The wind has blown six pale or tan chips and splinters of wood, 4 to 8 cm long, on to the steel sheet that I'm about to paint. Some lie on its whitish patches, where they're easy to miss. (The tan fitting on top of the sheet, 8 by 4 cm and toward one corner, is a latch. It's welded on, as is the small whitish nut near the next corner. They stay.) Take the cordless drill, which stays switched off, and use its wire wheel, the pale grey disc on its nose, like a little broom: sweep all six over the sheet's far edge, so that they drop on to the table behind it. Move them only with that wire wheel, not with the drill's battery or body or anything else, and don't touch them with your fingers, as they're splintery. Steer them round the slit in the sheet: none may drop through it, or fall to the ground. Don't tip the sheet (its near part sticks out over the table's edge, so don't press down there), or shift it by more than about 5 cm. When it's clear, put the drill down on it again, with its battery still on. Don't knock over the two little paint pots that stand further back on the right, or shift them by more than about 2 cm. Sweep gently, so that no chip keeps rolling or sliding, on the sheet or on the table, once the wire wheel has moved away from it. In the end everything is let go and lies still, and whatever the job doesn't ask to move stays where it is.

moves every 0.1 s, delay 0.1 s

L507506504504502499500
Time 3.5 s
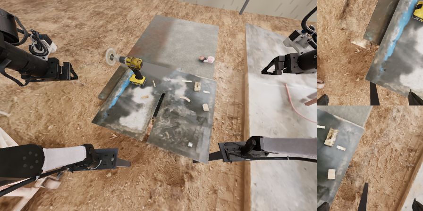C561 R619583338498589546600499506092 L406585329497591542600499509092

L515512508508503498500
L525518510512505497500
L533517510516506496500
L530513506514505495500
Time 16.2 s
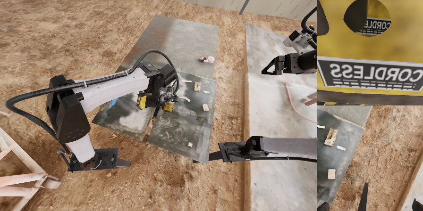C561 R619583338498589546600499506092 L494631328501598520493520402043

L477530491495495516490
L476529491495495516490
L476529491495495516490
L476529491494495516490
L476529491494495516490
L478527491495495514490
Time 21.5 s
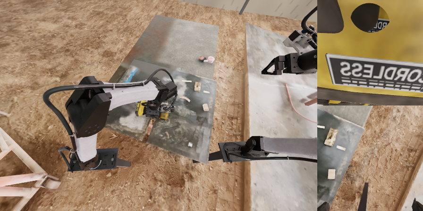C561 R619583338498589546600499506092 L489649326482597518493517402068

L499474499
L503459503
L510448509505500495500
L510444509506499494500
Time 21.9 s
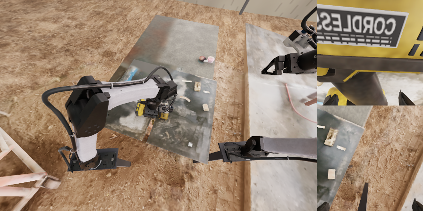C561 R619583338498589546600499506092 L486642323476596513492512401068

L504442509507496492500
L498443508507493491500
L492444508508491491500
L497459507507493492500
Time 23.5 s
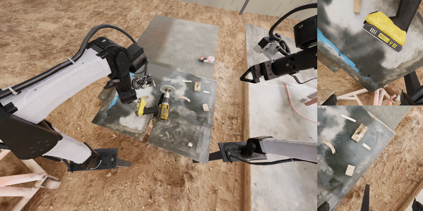C561 R594589337483588545593499537092 L461610326489597520545523414073

R475507495502492499500 L486488501505488494500
R470508495502491500500 L484488501505487494500
R463510493502488500500 L479486501506485493500
R474508494501492500500 L485487502506488494500
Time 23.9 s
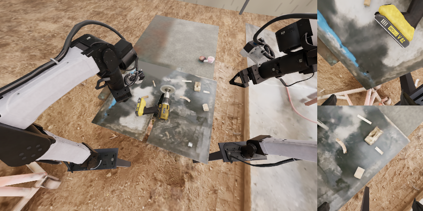C561 R583591335477587544587498549092 L455607327491597521556523420073

R474509495501492499500 L485487502506488494500
R469511496502491499500 L483488502505487494500
R462515495502488499500 L479487502506485493500
R474514496500492498500 L485488501506489494500
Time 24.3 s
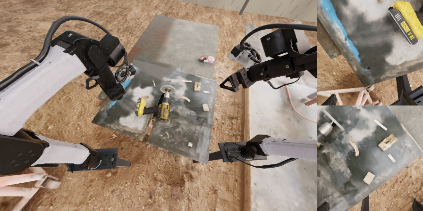C561 R571593334471585544580497560092 L448604327493597524567522429073

R475515496500492498500 L486488501506489494505
R470515497501490498500 L484488502505488494505
R462518495501487498500 L479487502505485493500
R473516496500491497500 L485489501505489495500
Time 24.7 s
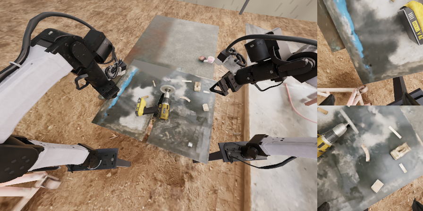C561 R561597333466585541572496569092 L442602328495596526576521439077

R474516495500491497500 L486488500505489495500
R469515495501489498500 L484488500505488494500
R462518494501486498500 L478487501505485494500
R474517495501490497500 L485489500505489495500
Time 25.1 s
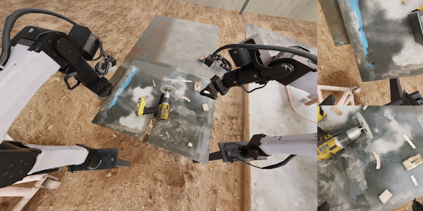C561 R550601332462584538564494577092 L436599328496596529584518450077

R473517494501489497500 L486488500505489495500
R469517494501488498500 L483487500505488494500
R462520493501485498500 L479485501506486494500
R472516494501489498500 L486487501505490495500
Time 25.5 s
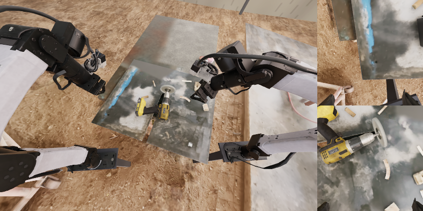C561 R539606331459584534554492584092 L429597328497595531591516461077

R471515493501488498500 L487485501506490495500
R467514493502487499500 L484483501506488494500
R460517492502484499500 L479480501507486494500
R469511493501488500500 L486481502507489495500
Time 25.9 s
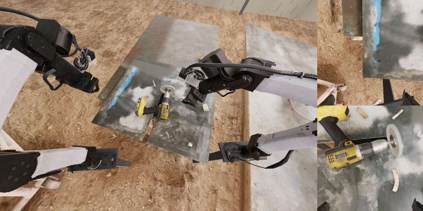C561 R530612329458585530543490589092 L423596328497595531596512473077

R467507493502487501500 L486480503508489495500
R461504494503486502500 L484479503508488494500
R454507492503484502500 L479477503508486494500
R466506493501487502500 L487480502508490496500
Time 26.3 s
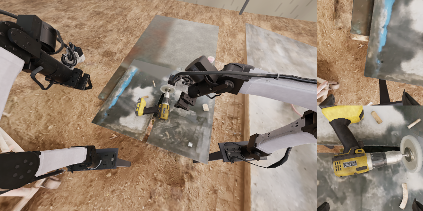C561 R520617327455586526532488594092 L416593328498594534599507486077

R468505494501488502500 L488481503507491496505
R468502495502488503500 L488482503507491496505
R465502494502488503500 L486481503507490496500
R470504493501489502500 L489484503506491497500
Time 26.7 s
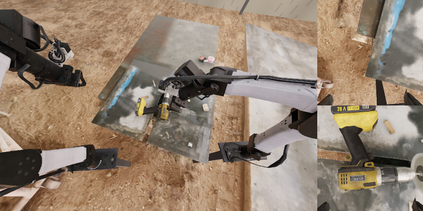C561 R511621326453586522522488597092 L412590328498593537600504496082

R474501495501491502500 L491485503506493497500
R477499495502492503500 L493486504505494497500
R479498496502493503500 L494487504505495498500
R481498496501493503500 L495487504505495498500
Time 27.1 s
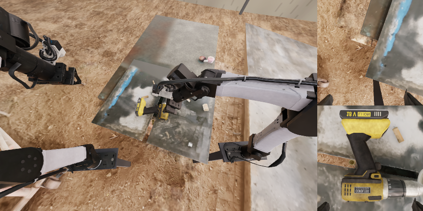C561 R506624325452586519516487598092 L409588328498592539600501502082

R482498497501494503500 L494489504504495499500
R483498497500494503500 L494488505504495499500
R482497496500494502500 L494489505504495499500
R483497496500494503500 L495490505503496499500
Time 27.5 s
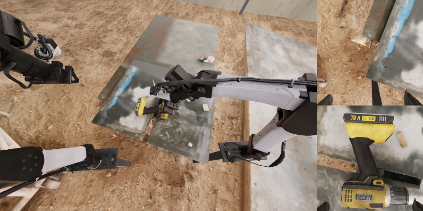C561 R503625325451586518512486598092 L407587328498591540600500506082

R487496495500495502500 L497492505503497499500
R490496496500496502500 L498492505503498499500
R491495497500497502500 L499493504503498500500
R492496497500497502500 L499493505
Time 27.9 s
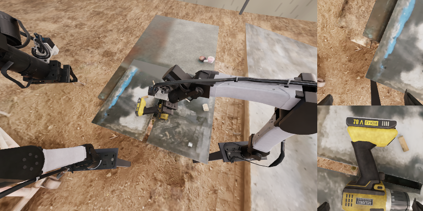C561 R502625325451585517511486598092 L407587328498591540600499507082

R492496497500497502500 L499493505
R493497497 L499493504
R495498498 L499496503
R498499499 L499498503
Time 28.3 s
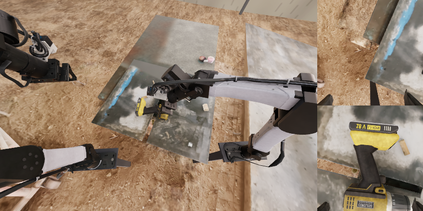C561 R500624324449585516508486599092 L406585329497591542600499509082

L499499502
hold
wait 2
R496507502500501500495
R492515502500501500495
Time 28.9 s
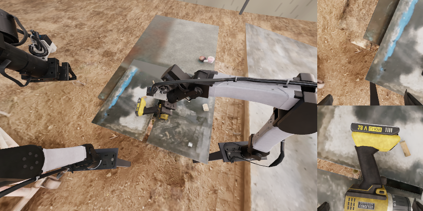C561 R500624324449584516508486599090 L406585329497590543600499509082

R487528503
R484537502500502498500
R491530501499502497500
R493530502499503497492
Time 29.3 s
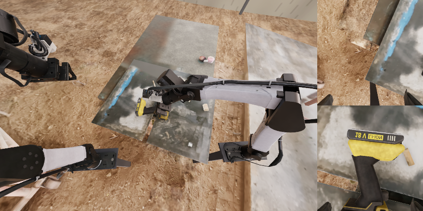C561 R494633324448584515507486599087 L406585329497590543600499509082

R492526505500504498492
R493524505500504498500
R494523504500503498491
R492517506501503499491
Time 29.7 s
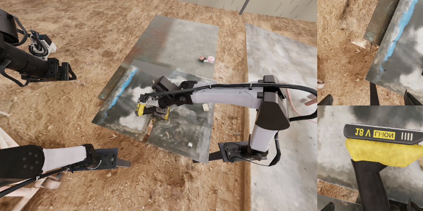C561 R490641325449585514507487599076 L406585329497590543600499509082

R493513506501503499495
R494512506501503499500
R497508505501503499500
R497507505501503500494
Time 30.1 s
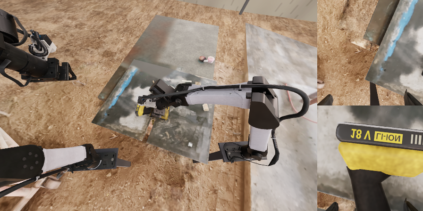C561 R488645326449585514507487599071 L406585329497590543600499509082

R497506505501503500494
R497508505501503499500
R497510504501503499500
R497508504501503499500
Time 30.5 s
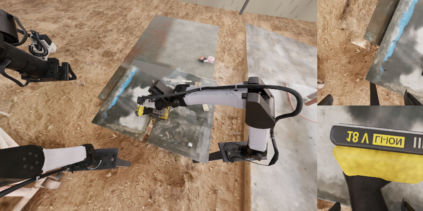C561 R487647326449584515507487599066 L406585329497590543600499509082

R499505504501503499500
R500503504501503499500
R501501504501503499500
R501502503501503499500
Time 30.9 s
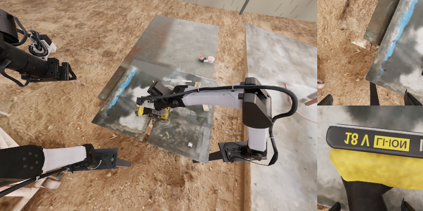C561 R486648326449584515507487599066 L406585329497590543600499509082

R502502503501503499500
R502503503501503499500
R502503503
R501502502
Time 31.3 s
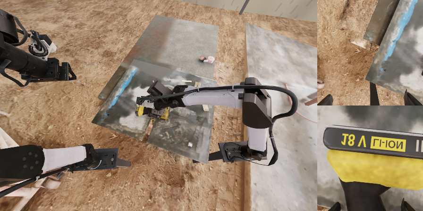C561 R486648327449584516509486599066 L406585329497590543600499509082

R501502500
hold
hold
hold
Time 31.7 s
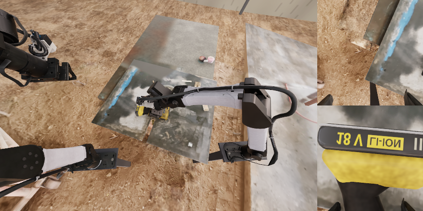C561 R486648327450585517510486598066 L406585329497590543600499509082

hold
R501501500499500500460
R501501500499500500460
R501501500499500500460
R501501500500500500460
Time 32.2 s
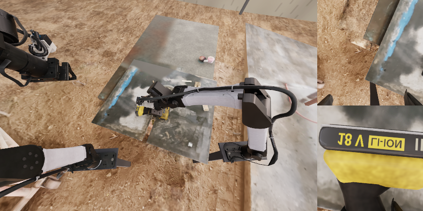C561 R486648327449585517510486599043 L406585329497590543600499509082

R501501500500500500460
R501501500500500500460
R501487500499500502490
R502474500498499503490
R502452501497499506490
R500431501496499510490
R491411506496501517490
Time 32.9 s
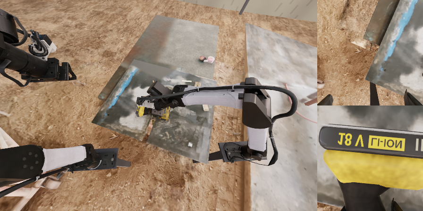C561 R489648326454588513508489599043 L406585329497590543600499509082

R485413509499502520490
R481414511501502522490
R480416509503501522490
R480417509503500521490
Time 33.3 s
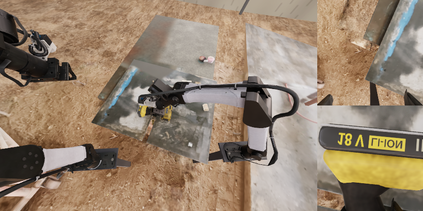C561 R490647326455589511510493599043 L406585329497590543600499509082

R481417509503500521490
R480417509503500521490
R482420507504500520490
R484426504506498517490
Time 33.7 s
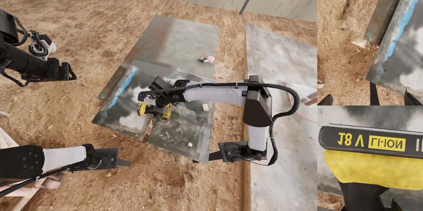C561 R488644327450586508513499599043 L406585329497590543600499509082

R482413507507500520490
R485422508508500517490
R483426514506504519490
R481434518504508521490
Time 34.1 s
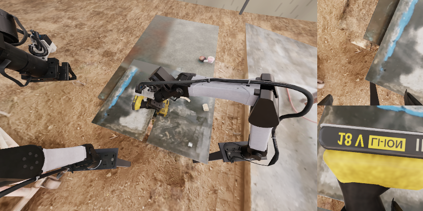C561 R483627328438578510513498599043 L406585329497590543600499509082

R478444524503511522490
R478448526502513522490
R478451527503514522490
R477453528503515522490
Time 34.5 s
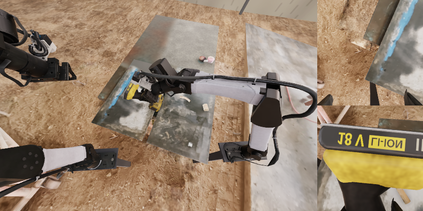C561 R475615334424562517524503597043 L406585329497590543600499509082

R477460530504516521490
R478467532505517520490
R478475534505518519490
R478483534505519518490
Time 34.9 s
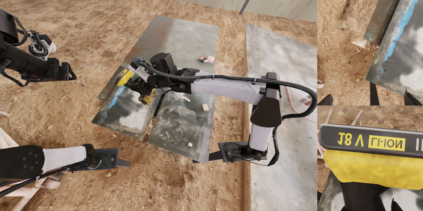C561 R467603341414541528534508594043 L406585329497590543600499509082

R480489533505520517490
R482489534506521517490
R483486531507522517490
R483481529508522519490
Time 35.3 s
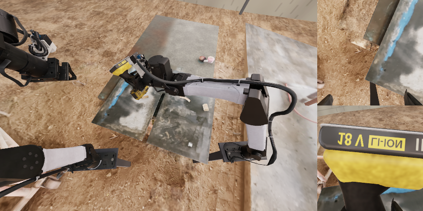C561 R461603351414526543548513587043 L406585329497590543600499509082

R485479526509522520490
R487480525510522520490
R493491521509520515490
R499501518507517511490
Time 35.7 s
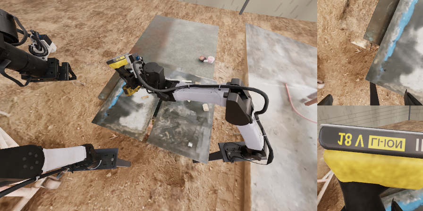C561 R455601357418507557558516580043 L406585329497590543600499509082

R502506515505514507490
R503506512505512506490
R502499509505510506490
R503494506505508506490
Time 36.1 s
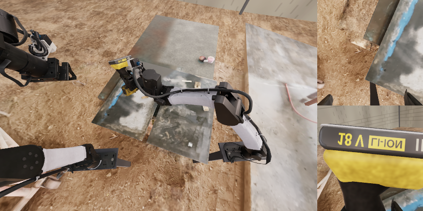C561 R455608360423504563563517576043 L406585329497590543600499509082

R503492504505507505490
R503491503505506505490
R503495503504506504490
R503501503503506503490
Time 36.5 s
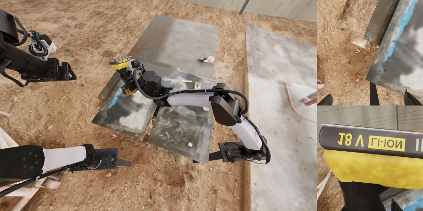C561 R455607361423501564563518575043 L406585329497590543600499509082

R503504503503506502490
R503503503503506502490
R503502503503506501490
R504499502503506502490
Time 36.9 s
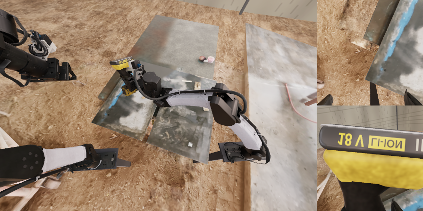C561 R455609361423501564563518575043 L406585329497590543600499509082

R504497502503506502490
R504497502503506502490
R503499501503505501490
R502502500502503499490
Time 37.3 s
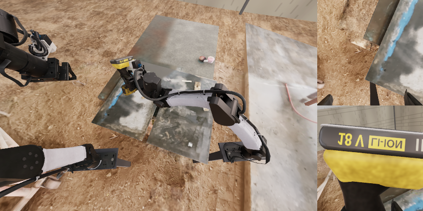C561 R456607362426497567566519573043 L406585329497590543600499509082

R500504499
R500505499
R499505499
R499505499
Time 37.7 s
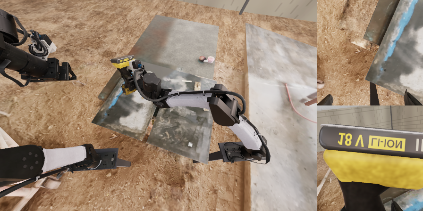C561 R456607362427497568567517572043 L406585329497590543600499509082

R500505499
R500504499
R500503499
R500503499
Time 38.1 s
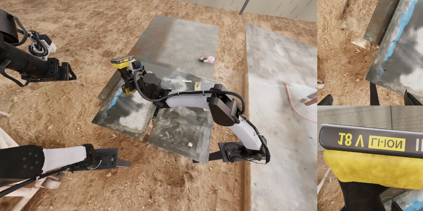C561 R456608362427497568567517572043 L406585329497590543600499509082

R500516499
R501529499
R500541499
R500549499500500497490
R501548501499500497490
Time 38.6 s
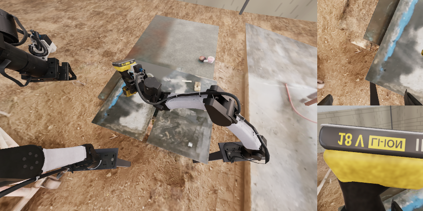C561 R456615361427494568567515573043 L406585329497590543600499509082

R503545502498500497490
R509544511494500496490
R514545517492500495490
R517545520491500494490
